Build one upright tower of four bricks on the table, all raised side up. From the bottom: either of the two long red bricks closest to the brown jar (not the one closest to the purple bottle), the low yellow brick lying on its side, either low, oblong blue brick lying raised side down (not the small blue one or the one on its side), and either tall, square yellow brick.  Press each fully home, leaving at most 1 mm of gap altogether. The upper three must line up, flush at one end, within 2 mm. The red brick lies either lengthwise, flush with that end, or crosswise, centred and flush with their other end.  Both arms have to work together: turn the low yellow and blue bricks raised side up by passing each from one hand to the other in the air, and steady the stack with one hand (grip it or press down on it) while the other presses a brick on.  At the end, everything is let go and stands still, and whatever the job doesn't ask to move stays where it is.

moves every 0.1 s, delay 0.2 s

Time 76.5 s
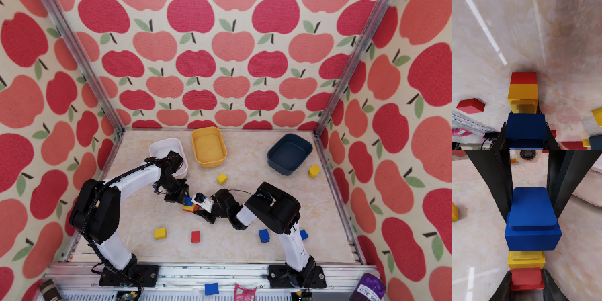C551 R467720346414546524527500596031 L459708351537592490526500597031

L500512495497499502500
L500512495497499502500
L500512495497499502500
L500511495497499502500
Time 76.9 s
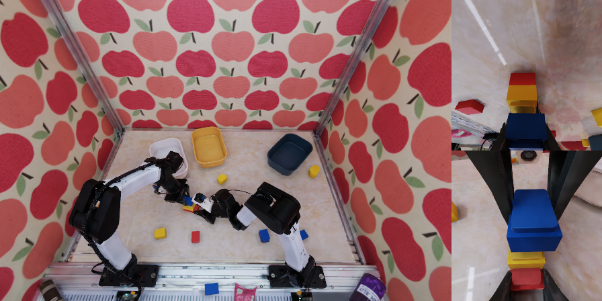C551 R467720346414546524527500596031 L459709351537592490526500597031

L500509497
L500505498
L500502500
hold
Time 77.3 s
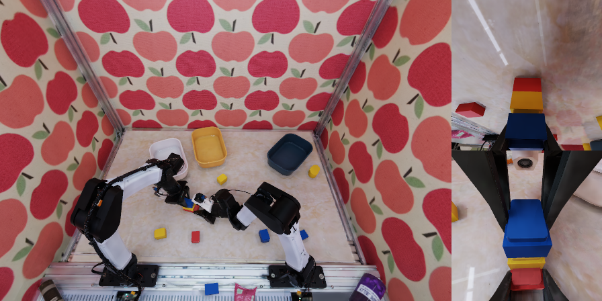C551 R467720346414546524527500596031 L459711350536592488525503597031

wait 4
L497502499499500499500
L495502499498499498500
L496502498499502497500
L498503497500506497500
L500502496498501497500
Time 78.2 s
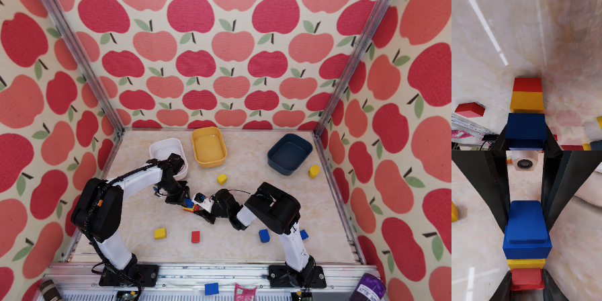C551 R467720346414546524527500596031 L459711350536592488525503597031

L502502496496495498500
L503501496498499497500
L504501496500505496500
L504500496498501496500
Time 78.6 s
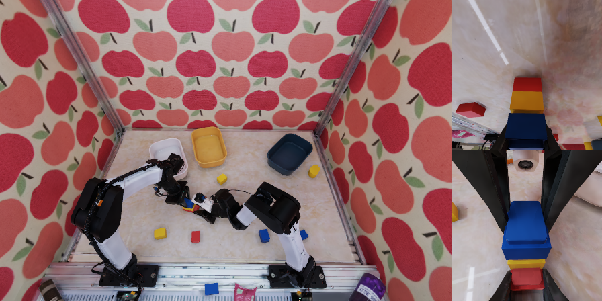C551 R467720346414546524527500596031 L460711349537592488525503597031

L505500496496496496500
L506498496498500495500
L507498496500506494500
L507497496499503494500
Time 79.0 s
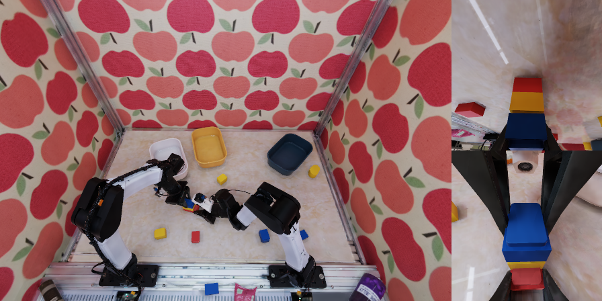C551 R467720346414546524527500596031 L460711349538592488525503597031

L508497495497498494500
L505500495498500499500
L501504495500503503500
L499506496500499507500
